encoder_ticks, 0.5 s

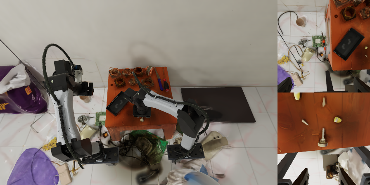R joints 51 100 77 -67 0 56, 199 -7 96, 0 -1 -100, -9 -100 1, 48. L joints 13 78 97 -85 6 12, 274 293 292, 42 -2 -91, -2 -100 1, 93. Camera -145 10 949, 51 0 -86, -4 -100 -2
2625,3187,2926,1281,2051,2688,48,2190,2936,3151,1082,2118,2189,93

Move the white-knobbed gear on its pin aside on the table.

2627,3194,2936,1271,2048,2692,46,2190,2936,3151,1082,2118,2189,93
